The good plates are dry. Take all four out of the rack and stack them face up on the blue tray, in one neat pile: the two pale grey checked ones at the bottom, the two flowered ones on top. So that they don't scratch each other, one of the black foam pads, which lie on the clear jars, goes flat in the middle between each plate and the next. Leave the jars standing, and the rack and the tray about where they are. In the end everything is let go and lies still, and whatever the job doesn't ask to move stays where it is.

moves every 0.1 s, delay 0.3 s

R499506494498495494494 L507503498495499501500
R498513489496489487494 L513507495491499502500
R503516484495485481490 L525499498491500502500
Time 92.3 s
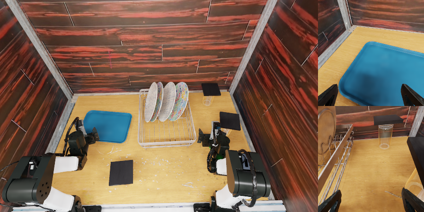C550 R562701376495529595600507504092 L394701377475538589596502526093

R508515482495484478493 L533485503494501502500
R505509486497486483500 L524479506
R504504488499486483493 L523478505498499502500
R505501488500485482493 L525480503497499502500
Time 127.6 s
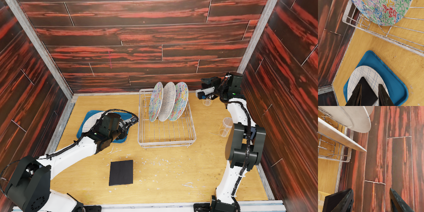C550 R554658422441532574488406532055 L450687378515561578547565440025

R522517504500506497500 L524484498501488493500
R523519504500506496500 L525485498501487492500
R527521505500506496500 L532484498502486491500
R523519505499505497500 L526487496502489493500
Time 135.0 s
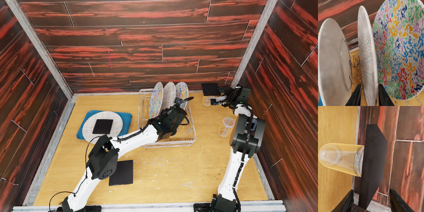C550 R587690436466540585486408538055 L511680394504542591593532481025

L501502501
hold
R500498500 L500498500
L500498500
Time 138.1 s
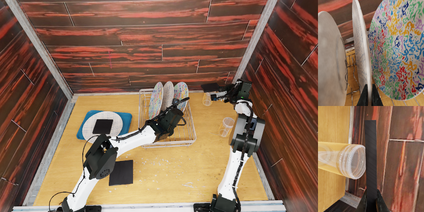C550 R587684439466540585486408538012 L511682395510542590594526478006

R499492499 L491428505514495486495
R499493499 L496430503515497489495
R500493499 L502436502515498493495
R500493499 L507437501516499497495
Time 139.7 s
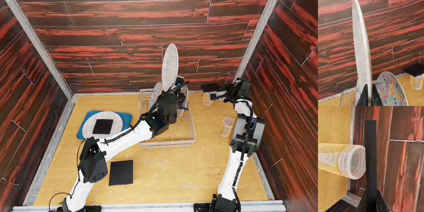C550 R586684439466542584486409540012 L514632395514498599596524487006

R500495501 L541467490523513508495
R500495501 L541476490519514508495
R500496501 L524483490515512513495
R501498501 L507490490511509517495
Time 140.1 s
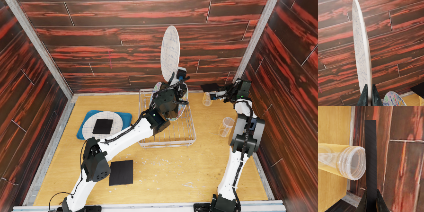C550 R586684439466542584486409540012 L515616395512480597596527493006

R501498501 L507494489509509516495
R499493499499499500490 L494492489507507515495
R497488496496499502490 L483486487508507513495
R496485494494499503490 L480485484508507511495
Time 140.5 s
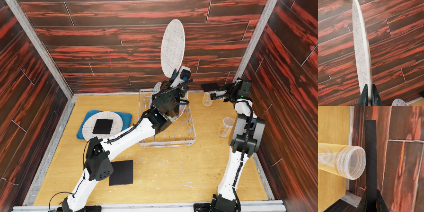C550 R586683439467542584486409540012 L515615396514475596592539497006

R492476494496497503490 L481486484509507509495
R488470494498496504490 L485490486509508507495
R485464495499495504490 L488500487508509508495
R485473496499495504490 L498501489507510507495
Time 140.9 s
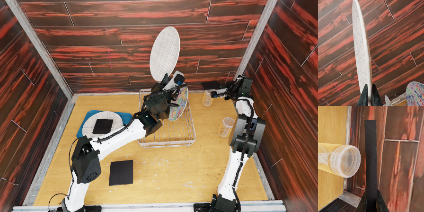C550 R586678439466542584486409540012 L505620396512481597584554500006

R477477495499493505490 L500506490507511508495
R469482494498491506490 L500508490508511508495
R463482494498489507490 L496512489508511509495
R469485496499490506490 L501502490508512505495
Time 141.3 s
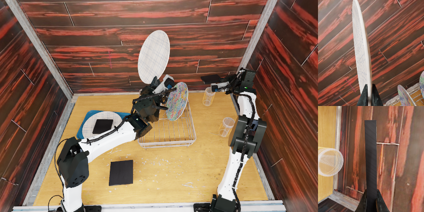C550 R584665439464539585486408536012 L494624395508482598578562505006

R467485494499489506490 L498500489509512505495
R465485493499489506490 L496500487510513505495
R460484492498488506490 L492505484510513506495
R468488493498490505490 L500497487510512503495
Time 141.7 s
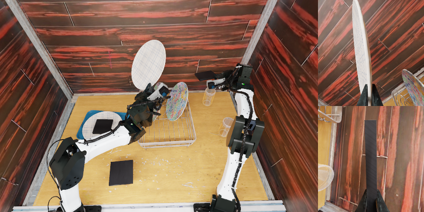C550 R574659439455536582487407534012 L486634396508486599570572505006

R466487493499489505490 L499498487509513503495
R465489492499489505490 L498499485510514504495
R460489492499488505490 L492505482509514507495
R468492493498490504490 L499497486509513504495
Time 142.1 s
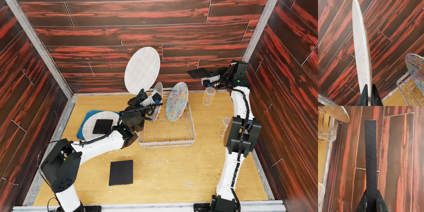C550 R563653438446533577487406531012 L478642394508487599563578505006

R465490492499489504490 L499497487509514504495
R465491492499489504490 L498497485510515505495
R460493491499488504490 L493502482510516507495
R468497493498490503490 L499497485510515504495
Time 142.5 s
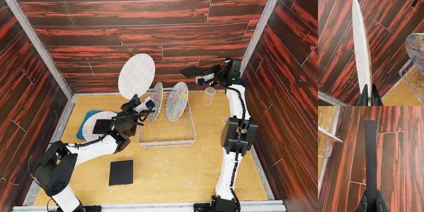C550 R552648437438530572486405528012 L469649393510489599555583504006

R466497492498489503490 L499495486510516504495
R465498492499489503490 L498495485511517505495
R460500492498488504490 L493498482511518507495
R469506494497490503490 L499492485511516504495
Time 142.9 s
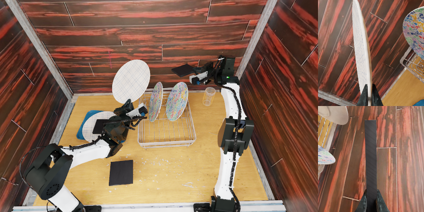C550 R541644435430527566486404524012 L460656391512491599547588502006

R467504493498490503490 L499493486510516505495
R466506493499490503490 L498493485511518507495
R461507492499489504490 L491497483511519509495
R470508494498491503490 L498493486510517506495
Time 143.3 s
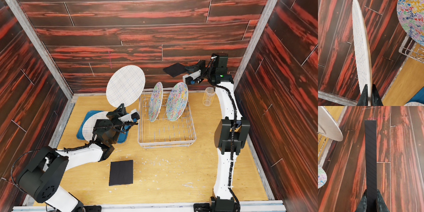C550 R529640432423524559485403520012 L451662389516494599538592500006

R468509492498490503490 L499493486510517507495
R468508492498490503490 L499494484510518508495
R463508491499489503490 L494498481509519510495
R469510493498491503490 L499496484509517508495
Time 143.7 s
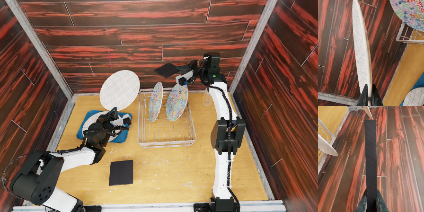C550 R518638430417521552486402517012 L440667388519497598528596497006

R467511492498491503490 L498497485508515508495
R468512493498491503490 L497498484508516510495
R465513492498490503490 L493502481507516512495
R469513493497491502490 L496500484507515510495
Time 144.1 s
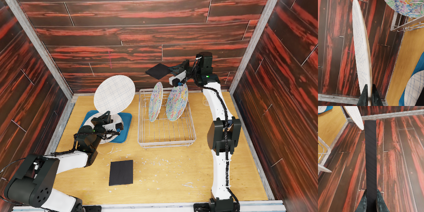C550 R507636426412517545487402513012 L430673385523501597518598494006

R467515493497491502490 L496501484506514510495
R467516494497491502490 L495503483506514511495
R463516495498491502490 L490507480505513513495
R469518498498492502490 L496505483504512510495
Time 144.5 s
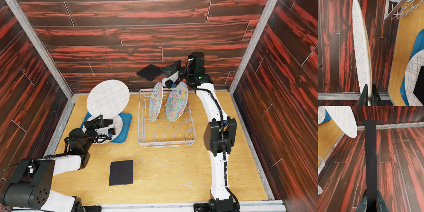C550 R496634422408514537489401510012 L420677382523505597507599493006

R466520498498492502490 L495505485505511510495
R465524499497492502490 L494504486507510509495
R460526498498491502490 L488506485508509510495
R469526500497493501490 L496502488508509507495
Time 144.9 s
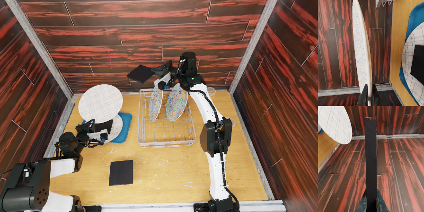C550 R486631417405510529491401505012 L409681379520509597496600492006

R469526499497493501490 L507512493505511504495
R468526498498493501490 L517523495502513502495
R463526497499492502490 L520536495499514500495
R469528499498494501490 L521530494499513499495
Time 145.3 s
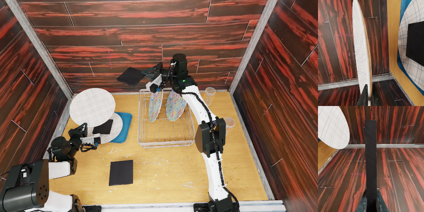C550 R474631412402507520493400502012 L399685375514510599488599492006

R466530497497493501490 L519527493499512498495
R465531496497493501490 L519522493500511497495
R461532494497493501490 L519525494498511497495
R469533498496494500490 L520519493499511496495
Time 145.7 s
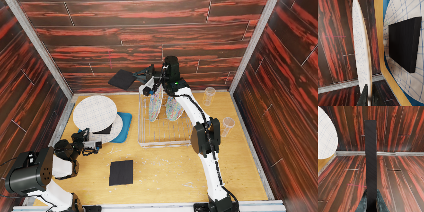C550 R464630408401504513496400498012 L398697375515518597487598484006

R472532498496495499490 L520521489496510496495
R476530500497496499490 L519520488495509495495
R478530501497497499490 L519521487493509495495
R480532503496497499490 L518523487492509494495
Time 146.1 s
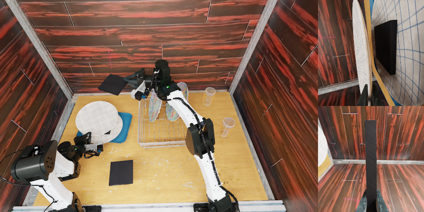C550 R453632402400501505499400497011 L398706374515524596488597477006

R480533503496497499490 L519525487492509494495
R485532507495499498490 L519522488493509494495
R488532507495499498490 L520518490494509494495
R489530508495499498490 L520512491496509494495
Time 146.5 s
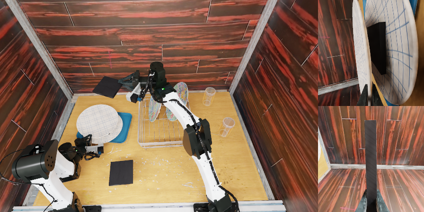C550 R448633399400499501501400495012 L398710372515529595489596473006

R488531507496499498490 L520509492498510495495
R487533507495499498490 L520507493498510494495
R486534506495499497490 L521507493498510494495
R486535506495499497490 L521506493498510494495
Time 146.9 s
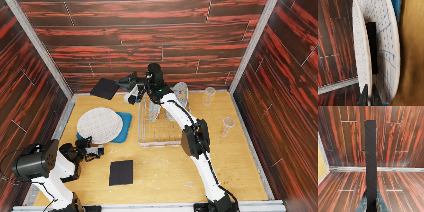C550 R445633397400498499502400495011 L398713371514533593490594468006

R489534508495500497490 L519506493498510495495
R492533510495500497490 L517505494498509496495
R494532512495501497490 L514504495499508497495
R495533513494501497490 L511503496499506498495
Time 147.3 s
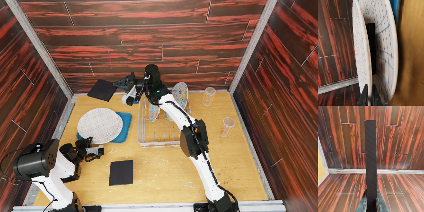C550 R443634395400498497502400495012 L398713370515533593492594468006

R495533513494501497490 L507502498499504499495
R495533512494501497490 L504502499
R496530511495501497490 L502502500
R497520507496501498490
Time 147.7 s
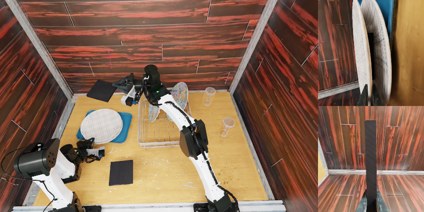C550 R442634395400498496502400494012 L401714369521533592493595468006

R500508503
L498501500
L498501500
L498501500
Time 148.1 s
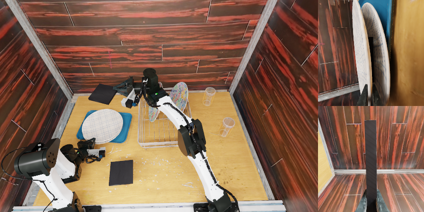C550 R441642397400500497500400499012 L403714369524533592493595468006

R501498500 L498501500
R501496500
R501495500
R501495499
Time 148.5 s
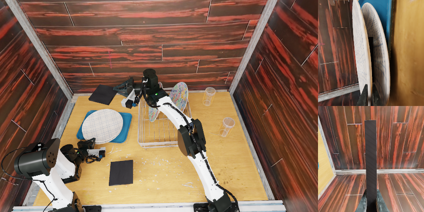C550 R441643398400501497499400500012 L403714369524533592492595468006

R500495499
R500496499
R501496499
R501496499
R501496499
R500496499
R500496499
R500496499
R501496499
R501496499
R501496499 L500508492497500499514
R500496499 L502515483494502499511
R500496499 L501514474493502498509
R500496499 L501513466492503497500
R501496499 L503511460490504495500
R501496499 L507514457487506492500
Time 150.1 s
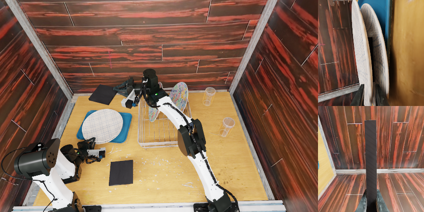C550 R441643398400501497499400500012 L403714368524533591491594468017

R501497499 L506508466487508489500
R500497499 L504503475487509487500
L499485490493508488500
L496470502498506489500
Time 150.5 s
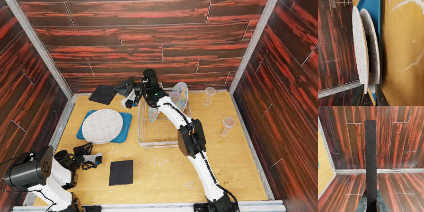C550 R441643398400501497499400500012 L401712359524534591492594467017

L509460505499507490508
L523458503498507489508
L532459502497508488512
L533462504495508488508
